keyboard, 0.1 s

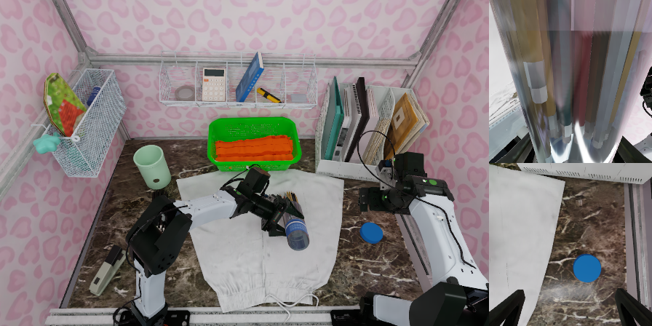R 393 695 417, 4 91 41, 100 0 -9, 92. L 148 736 366, 87 38 -31, 49 -75 46, 67. Camera 876, -1 77 64, 100 1 0

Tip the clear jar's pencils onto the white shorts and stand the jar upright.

L> r3 w3 k1 x5
